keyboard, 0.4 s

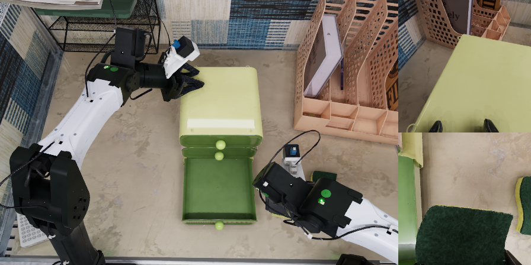R 203 726 186, 9 90 42, 100 -8 -4, 63. L -14 619 443, 87 43 24, 28 -2 -96, 35. Camera 858, -1 90 43, 100 1 0

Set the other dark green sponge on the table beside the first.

R> d30 f32 w8 j2 x5
